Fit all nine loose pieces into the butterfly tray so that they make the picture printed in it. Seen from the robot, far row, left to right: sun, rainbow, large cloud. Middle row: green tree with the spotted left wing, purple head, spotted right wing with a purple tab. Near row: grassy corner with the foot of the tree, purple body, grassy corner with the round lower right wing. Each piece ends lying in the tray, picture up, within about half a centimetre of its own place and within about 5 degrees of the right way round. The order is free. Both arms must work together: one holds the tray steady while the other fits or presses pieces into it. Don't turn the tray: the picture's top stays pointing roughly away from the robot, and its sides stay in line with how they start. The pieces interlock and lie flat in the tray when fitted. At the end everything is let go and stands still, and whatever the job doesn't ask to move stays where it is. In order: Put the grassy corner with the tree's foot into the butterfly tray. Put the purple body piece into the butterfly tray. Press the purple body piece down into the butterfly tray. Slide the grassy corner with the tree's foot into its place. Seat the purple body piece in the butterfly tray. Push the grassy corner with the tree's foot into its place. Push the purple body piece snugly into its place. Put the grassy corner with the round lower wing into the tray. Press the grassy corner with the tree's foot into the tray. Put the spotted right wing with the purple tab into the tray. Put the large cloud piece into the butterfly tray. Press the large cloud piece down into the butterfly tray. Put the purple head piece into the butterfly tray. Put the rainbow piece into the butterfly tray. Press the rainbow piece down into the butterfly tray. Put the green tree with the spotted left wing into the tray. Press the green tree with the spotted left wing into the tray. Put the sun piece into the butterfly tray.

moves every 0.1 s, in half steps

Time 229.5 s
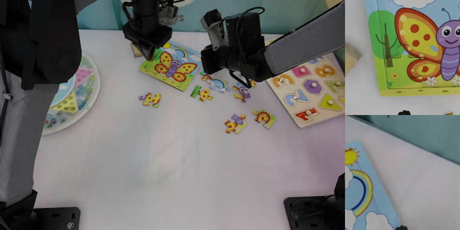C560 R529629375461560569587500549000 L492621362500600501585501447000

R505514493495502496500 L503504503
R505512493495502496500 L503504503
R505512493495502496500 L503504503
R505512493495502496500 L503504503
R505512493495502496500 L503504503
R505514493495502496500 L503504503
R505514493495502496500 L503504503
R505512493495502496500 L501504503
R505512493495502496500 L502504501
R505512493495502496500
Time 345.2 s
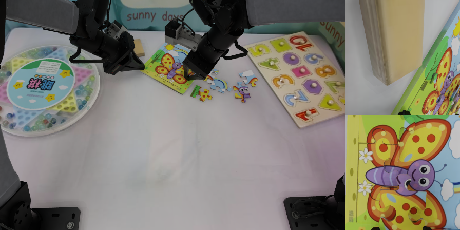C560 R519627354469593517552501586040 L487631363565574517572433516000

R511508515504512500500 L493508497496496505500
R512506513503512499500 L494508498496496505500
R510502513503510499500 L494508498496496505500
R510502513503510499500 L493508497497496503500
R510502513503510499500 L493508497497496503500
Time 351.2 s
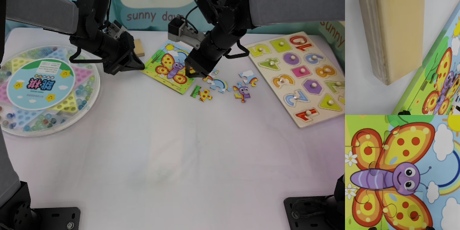C560 R519626358467592521552499585045 L487631363565574517572433516000

R471470523507502505460 L494510498496496505500
R482484517504502502460 L494508498496496505500
R498506504499502497478 L493508497496496505500
R504512502 L493508497496496505500
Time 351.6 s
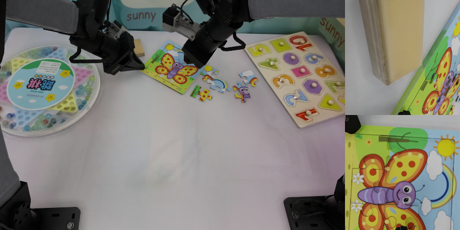C560 R516622360465590525552497585000 L487631363565574517572433516000

R503512503 L493508497496496505500
R501510503 L493508497496496505500
R502524501495502496500 L493508497496496505500
R503536497493502495500 L493508497496496505500
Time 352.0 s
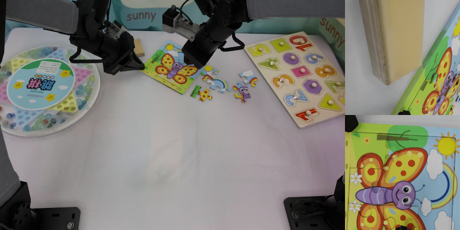C560 R516624360466591524553498585000 L487631363565574517572433516000

R504540495491500494500 L493508497496496505500
R505538493491500494500 L493508497496496505500
R504530495493500497500 L493508497496496505500
R504526495494500498500 L494508498496496505500
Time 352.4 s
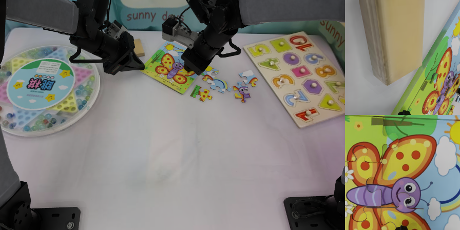C560 R517629359469593520553500585000 L487631363565574517572433516000

R503520497 L494508498496496505500
R503516497496500498500 L493508497497496503500
R501514498 L492508499496496505500
R503512499 L493510497496496505500
R499490502501500503500 L494508498496496505500
R498470506507500505500 L494508498496496505500
R497454507510500506500 L493508497496496505500
R494438509511500509500 L493508497496496505500
R506436502510500508500 L492508499496496505500
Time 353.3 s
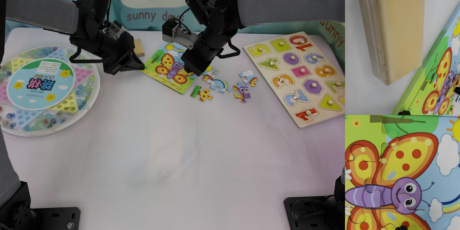C560 R517629359469593520553500585000 L487631363565574517572433516000

R513434495507500505500 L493508497496496505500
R519440490 L493508497496496505500
R518452488 L493510497496496505500
R521462487502498501500 L493508497496496505500
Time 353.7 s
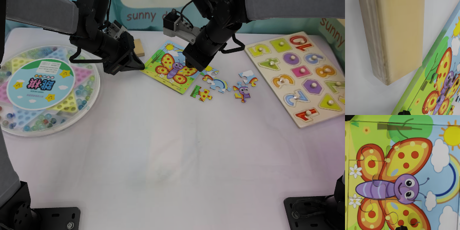C560 R517624359468592521553499585000 L487631363565574517572433516000

R523470486498498499500 L493508497496496505500
R526472483 L494508498496496505500
R528470485498498499500 L493508497496496505500
R528466485 L493508497496496505500
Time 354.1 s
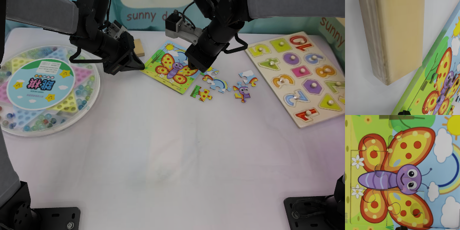C560 R519624357470594518553500585000 L487631363565574517572433516000

R524466488 L493508497496496505500
R519470490 L494508498496496505500
R517474490 L493508497496496505500
R517478490 L493508497496496505500
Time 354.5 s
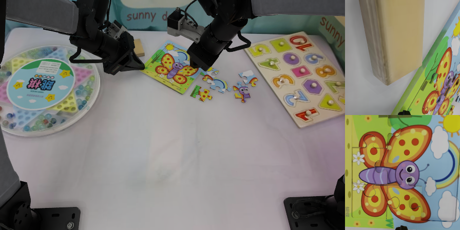C560 R520623357470594519554500584000 L487631363565574517572433516000

R515480491 L493508497496496505500
R515478491 L493508497496496505500
R510480496 L493508497496496505500
R503486497 L493508497496496505500
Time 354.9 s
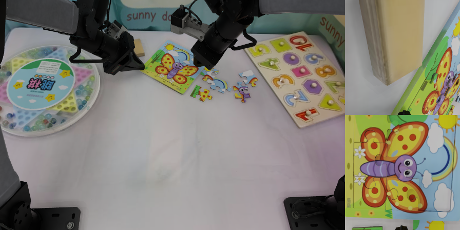C560 R522620356470593520553499585000 L487631363565574517572433516000

R500498496 L493508497496496505500
R498504495 L493508497497496503500
R498504495 L493508497496496505500
L493508497496496505500
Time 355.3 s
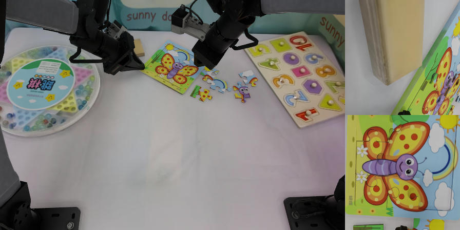C560 R522620356469593519552500585000 L487631363565574517572433516000

L494508498496496505500
L494508498496496505500
R522500500500490500540 L493508497496496505500
R542500502500478500540 L493508497496496505500
R568498504501466498534 L493510497496496505500
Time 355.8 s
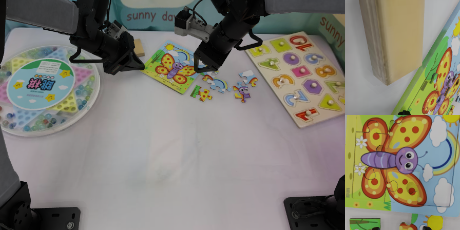C560 R526621356468593517548501588042 L487631363565574517572433516000

R578494504503456499511 L493508497497496503500
R579492498503448499506 L493508497496496505500
R577494492501442498500 L493508497496496505500
R574494487500440500500 L494510498496496505500
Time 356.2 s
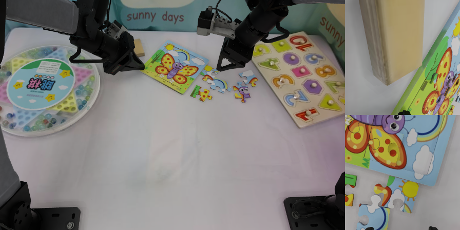C560 R540620358466593511529499596050 L487631363565574517572433516000

R574494487500440500500 L493508497496496505500
R572490493502440501500 L493508497496496505500
R572488497502440501500 L493508497496496505500
R568496498499440502500 L494508498497496503500
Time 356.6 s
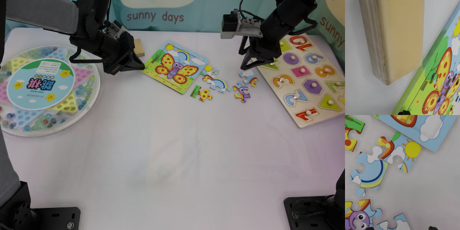C560 R554617358464593505504496600050 L487631363565574517572433516000

R564510492496442500500 L494508498497496503500
R543524485489454500500 L494508498496496505500
R529538482487456499500 L494508498496496505500
R518542483489460500500 L493508497496496505500
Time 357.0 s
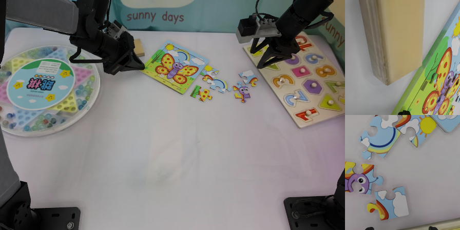C560 R562618358465594498482495598050 L487631363565574517572433516000

R516542487489464500500 L493508497496496505500
R515536489489474500500 L493508497496496505500
R509532493489482500500 L493508497496496505500
R505532493489488500500 L493508497496496505500
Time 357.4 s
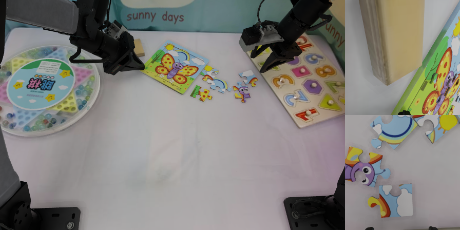C560 R564622358465594494470495595050 L487631363565574517572433516000

R503534493489490500500 L493508497496496505500
R503538493489492500500 L493508497496496505500
R503540493489494500500 L493508497497496503500
R504542495489496500500 L493508497496496505500
